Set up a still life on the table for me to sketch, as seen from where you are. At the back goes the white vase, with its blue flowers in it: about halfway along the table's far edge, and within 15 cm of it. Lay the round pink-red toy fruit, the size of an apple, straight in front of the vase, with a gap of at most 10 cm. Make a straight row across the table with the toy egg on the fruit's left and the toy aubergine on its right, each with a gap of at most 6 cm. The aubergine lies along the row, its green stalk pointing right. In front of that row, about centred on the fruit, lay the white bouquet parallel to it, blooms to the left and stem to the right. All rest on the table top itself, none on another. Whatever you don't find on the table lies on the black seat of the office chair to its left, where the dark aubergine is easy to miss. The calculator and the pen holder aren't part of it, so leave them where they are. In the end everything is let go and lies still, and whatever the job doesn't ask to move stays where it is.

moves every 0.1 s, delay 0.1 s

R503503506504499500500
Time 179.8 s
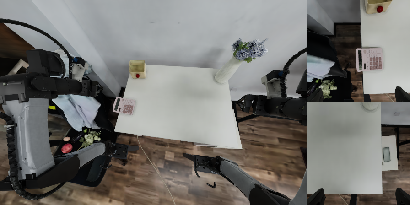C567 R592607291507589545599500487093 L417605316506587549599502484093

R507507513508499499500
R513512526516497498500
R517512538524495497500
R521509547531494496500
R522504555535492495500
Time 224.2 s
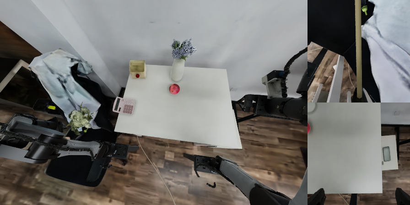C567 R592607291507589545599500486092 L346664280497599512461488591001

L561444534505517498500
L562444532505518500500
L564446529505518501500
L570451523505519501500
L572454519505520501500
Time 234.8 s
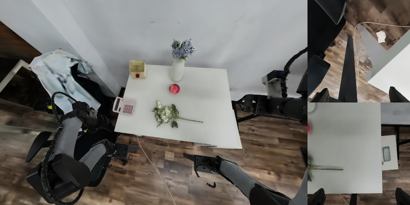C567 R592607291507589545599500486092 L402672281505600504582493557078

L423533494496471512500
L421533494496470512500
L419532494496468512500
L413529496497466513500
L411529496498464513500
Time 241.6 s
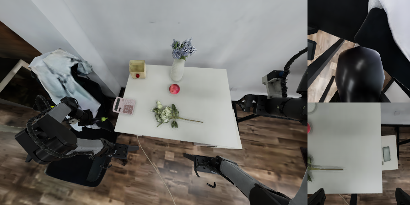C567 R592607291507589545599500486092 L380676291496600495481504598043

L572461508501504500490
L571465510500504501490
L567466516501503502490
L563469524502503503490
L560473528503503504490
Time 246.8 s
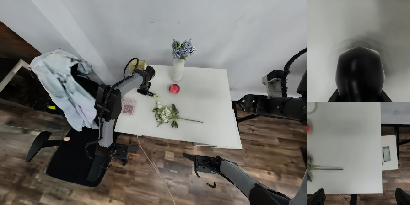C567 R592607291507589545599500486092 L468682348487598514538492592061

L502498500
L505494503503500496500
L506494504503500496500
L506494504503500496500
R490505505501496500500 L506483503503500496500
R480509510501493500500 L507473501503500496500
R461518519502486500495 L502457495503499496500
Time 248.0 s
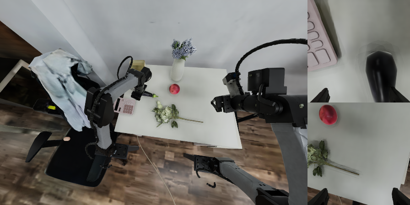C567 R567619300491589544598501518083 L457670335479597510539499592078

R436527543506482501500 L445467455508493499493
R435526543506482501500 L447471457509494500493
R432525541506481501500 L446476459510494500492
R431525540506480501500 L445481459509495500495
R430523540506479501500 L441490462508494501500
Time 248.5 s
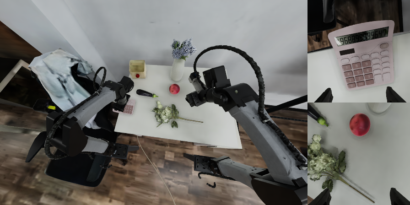C567 R540632314479589541590501544078 L432661312472596509531500595069

R428518541508478502500 L439498464507494501500
R425516541509477503500 L437507469506495502500
R424518538509476503500 L437513474505496502500
R424521536509476504500 L437519481505497502500
R425523535510475505500 L437523487506498503500
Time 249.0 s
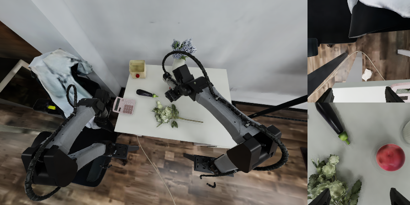C567 R513645328469588536574499567078 L404665292467594501517505599067

R424525533511474506500 L436527492506499503500
R422525533511473508500 L434528498507500505500
R422527531511473509500 L430530504508501506500
R424529529511474509500 L427532507508501508500
R441526521509479508500 L423532509509501510500
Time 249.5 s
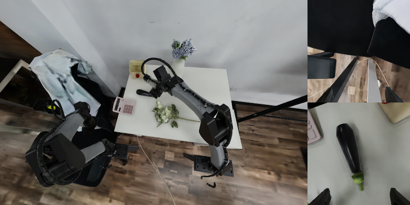C567 R485659341453582533551495586078 L379680278468594487504515599067

R456522514507484506500 L419531511510501513500
R479512505503492503500 L415530511510502516500
R494503504501497501500 L411528510511502518500
R498498502 L404524512512502521500
R498498501 L398520513513502525500
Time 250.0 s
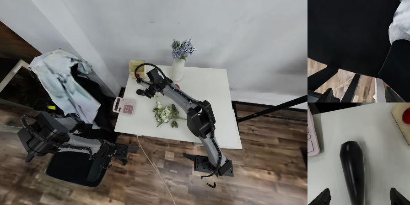C567 R474667345447579529540493591078 L357701270469593480498520598067

R497499500 L396519513514503527500
R498500500 L397519511514503529500
R498500500 L397518511515504531500
R498500500 L396517511517506533500
R497500499 L395514512518507535500
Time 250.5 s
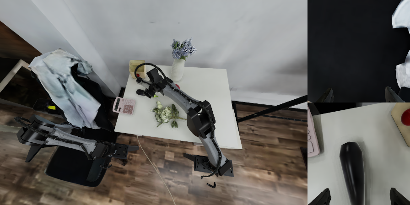C567 R474667345446579530540493591078 L330720265455588483493516599067

R497500500 L394511511518508537500
R498500500 L393509512518508538500
R498500500 L394506512518508539500
R498501499 L399503511517508538500
R498501499 L405500510516508536500
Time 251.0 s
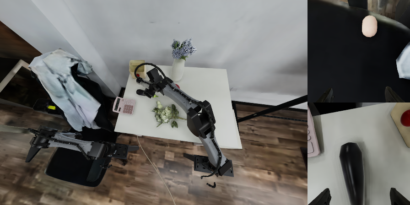C567 R473667346446579530540493591078 L299741262433574494493501600067

R498501499 L423492512513508530500
R498501499 L440485513511507524500
R498501499 L461476515508506517500
R498501499 L473471515507505513500
R498501499 L479469513506504511500
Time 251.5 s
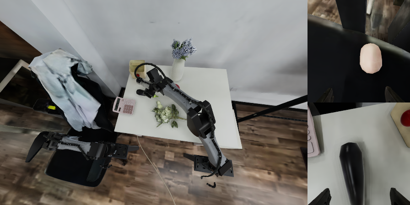C567 R473667346446579530540493591078 L282751261420560500495492600067

R498501499 L480470513506504511500
R498501499 L480470512506504511500
L480469512506504511500
R499502500 L480470512506504511500
R500503500 L480470512506504511500
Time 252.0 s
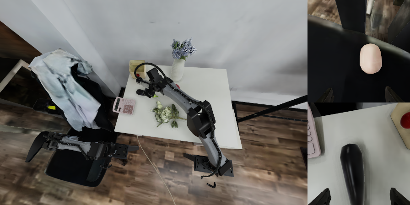C567 R473666346445578530539492592078 L282752261420561500495492600067

R501504499 L479469512506504511500
R501504499 L479469511506504511500
R501504499 L479469512506504511500
R501504499 L479469512506504511500
R501504499 L479469512506504512500
R501504499 L479469512506504512500
R501504499 L479468512506504512500
R500500500500500500500 L500500500500500500500
hold
L498498501
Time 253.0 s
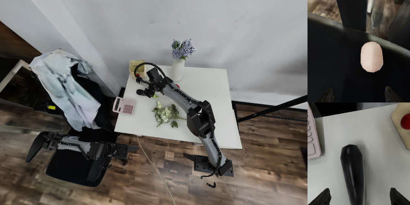C567 R473666346445578530539493592078 L283753261422563499494494600067

L492489505502502505500
R500501500 L485481507503502508500
R501502500 L481477508504503510500
R501503500 L481477509504503510500
R501503500 L481476509504503510500
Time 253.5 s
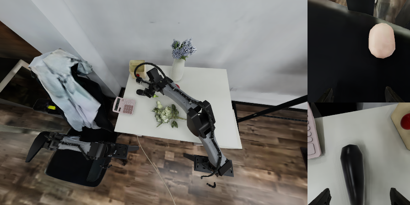C567 R473666346445578529539493592078 L286757259426567496492497600067

R500503499 L481476510505503510500
R500503499 L481477509505503510500
R500503499 L481476509505503510500
R501503500 L481477509505503510500
R501503500 L481476510505503510500
R500503500 L481477510505503510500
R500503499 L481476510505503510500
R500503499 L481476509505503510500
R500503500 L481476509505503510500
R500503500 L481477510505503510500
R501503500 L481477510505503510500
R501503500 L481476510505503510500
R500503500 L481476509505503510500
R500503499 L500500500500500500500
R500503499
R500503500 L498498501
R500503500 L491490504502501505500
R500502500 L491490505503501505500
R500502500 L491490505503501505500
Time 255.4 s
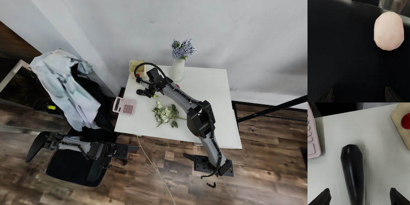C567 R473666346445578529539493592078 L289760258429570493491500600067

R497503498500496500500 L491490505503501505500
R494503497500492500500 L491490505503501505500
R488511497500487500500 L491490505503502505500
R483517498500485500500 L491490506503502505500
R483526499500488500500 L491490506503502505500
R486533499499492499500 L491490506503502505500
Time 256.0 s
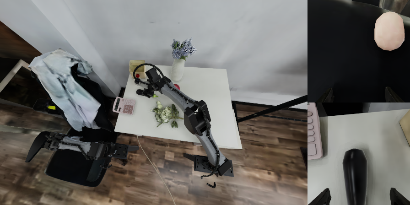C567 R469670346442577524529492595078 L289760258429570493490500600067

R490532499498496499500 L491490506503502505500
R489524501 L491490506503502505500
R489514501 L491490506503502504500
R489506502 L491490505503501504500
R491500502502499502460 L492491504503501504500
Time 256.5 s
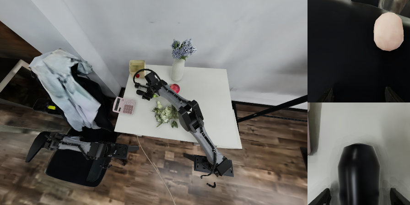C567 R466683347442579519524494597078 L289760258429570494491500600067

R493499501502499502460 L492491504503501504500
R495498501502500501460 L492491504503501504500
R496499501502500501460 L492491504502501504500
R496499501501500501460 L492491504502501504500
R497499501501500501460 L492491504502501504500
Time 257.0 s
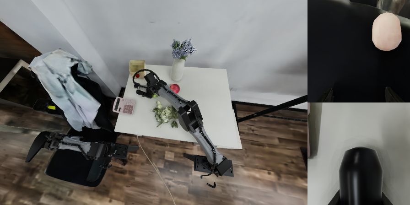C567 R465683347441579519524494597043 L288760258429570494491499600067

R497500500 L492491503502501504500
R497489500 L492491504502501504500
R497478500 L492491504502501504500
R510461499501500499490 L492491504502500504500
R523447499502500497490 L492491503502500504500
R546444496503501494490 L492491503502500504500
R564436496505501492490 L492491503502500504500
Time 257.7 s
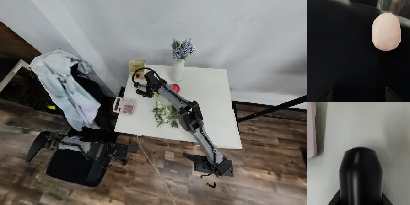C567 R467679345443580517523495597043 L288760258428570495492499600067

R579436499507502491490 L492491503502500504500
R582441503509502490490 L492491503502500504500
R583454499509501490490 L493492502502500503500
R582464494507500490490 L494493502502500503500
R582470490507497494490 L495494502
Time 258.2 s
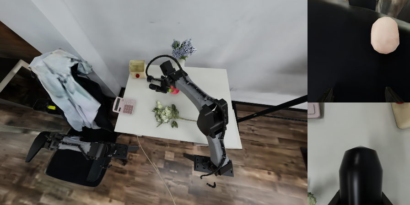C567 R496660345452585523525488596043 L288759259427568495492499600067

R582469491508494497490 L496495502
R582473492507491503490 L496496501
R578475494506489507490 L497496501
R574487495501487510490 L497496501
R570497494497486511490 L497497501
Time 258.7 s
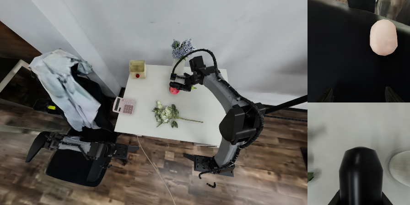C567 R532655345452584526522483596043 L287758259427568495492498600067

R559517494494486512490 L497497501
R549537495492487511490 L497497501
R529557490491489509490 L497497501
R514563488493491507490 L497497501
R500548489496493506490 L497497501
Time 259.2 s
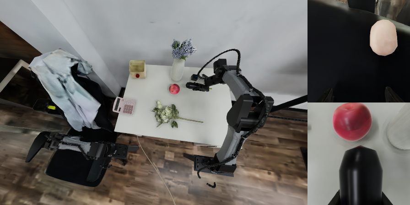C567 R558668347442579517515491598043 L287758259426568495492498600067

R495535492499495505490 L497497501
R495522497501497503490 L497497500
R496516497501498503490 L498497500
R496509497 L497497500
R497506495 L498497500
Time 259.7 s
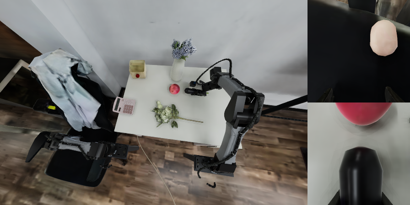C567 R557681346439578513510491599043 L287758259426568495491497600067

R497503494498500502490 L498497500
R497502493497500502490 L498497500
R497501492497500502490 L498497500
R497501492497500502490 L498497500
R497501492496500502490 L498497500
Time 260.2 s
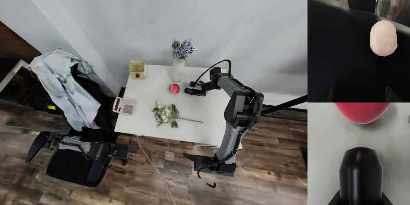C567 R557682346439578514510490599043 L287758259426567495491497600067

R497501492496500502490 L498498500
R497500492496500502490 L498497500
R497500492496500502490 L498498501
R497500492496500502490 L498497501
R498500492496500502490 L498498500
R498500492496500502490 L498498500
R498500493497500502536 L498498500
R497500493497500502536 L498498501
R497500493497500502532 L498498501
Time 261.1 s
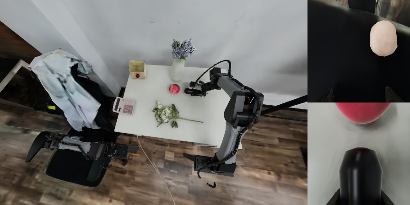C567 R557682346439578514510490599061 L287758259426567495491497600067

R497500493497500502500 L498498501
R498500493497500502500 L498497500
R498501493497500502500 L498498500
R498501493497500502500 L498498500
R502492492497500502500 L497496501
R505482491497500502500 L497495502500501501500
R510467487496502501500 L495492504501502502500
R517452487497504501500 L493489506501502504500
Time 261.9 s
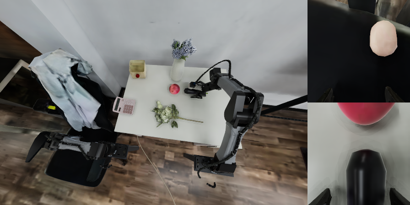C567 R557681345438577512510492599078 L287758259426567496491497600067

R523437481497515500500 L492487507502502505500
R526426476497524499500 L490485509502503506500
R524428469495532498505 L489485511503503506500
R524439470493536497505 L488485512503503507500
R524450469491538497508 L488486513504504507500
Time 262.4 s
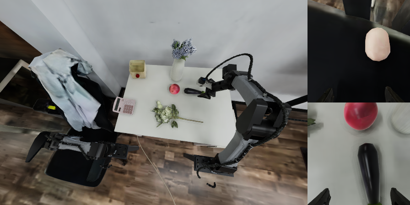C567 R565661337441578522530495595081 L285756260423564499493494600067

R526456468491540498506 L488487514504504508500
R529455464492541498508 L488490514504504508500
R531451461493542497506 L488492514504503507500
R531449459494542497500 L492497513503503505500
R530450455494542497500 L498504510502502503500
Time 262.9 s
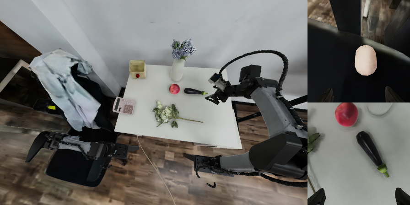C567 R574642323457581540569501573092 L280751264418557504497490599067

R529454452492542498500 L504509507
R529457450491543498500 L507511505
R530458449490543498500 L508512503
R531454448491544498500 L507511503
R530452448493544497500 L507511503
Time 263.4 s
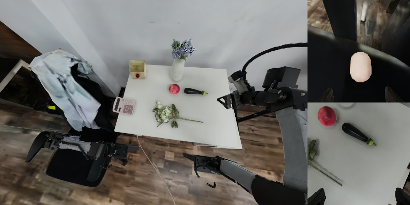C567 R583623308481585549594501534092 L279750265416554505498488599067

R529454446493543498500 L507511503
R524465452494537498500 L507511503
R520474459494531498500 L507511503
R512489474495519499500 L507510503
R507497488497511500500 L504506502
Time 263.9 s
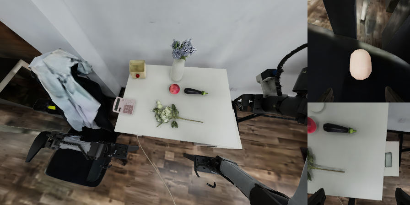C567 R590608294502588547600500494092 L280752265417555505499488599067

R505500494499506499500
R505499497500505498500 L498498500
R505498497500505498500 L498498500
R505498497501504498500 L498498500
R506498497501504498500 L499498500
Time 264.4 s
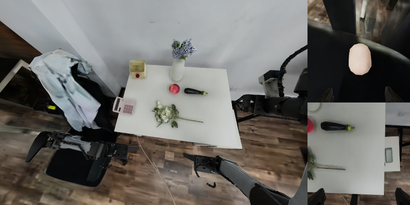C567 R591608292503589545599502490092 L281753266417556506499488599067

R505497497501504498500
R505497497501504497500
R505497497501504497500
R505497496501504497500
R506497496501504498500
R506497497501504498500
R505497497501503498500
R505497497501503497500
R505497497501503497500 L498501500
R505497497501503497500 L495502500
R505497497501503497500 L490504500500500501500
R505497497501503497500 L487508500
R505497497501503498500 L489514499
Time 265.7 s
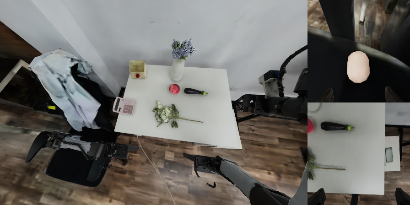C567 R591608292504589545599501489092 L277751266415553506500488599067

R503497497501503498500 L491519497500500497500
R502497498 L491520496
R501497498 L490519496499500497500
R501497498 L492518497499500497500
R500497498 L493516496
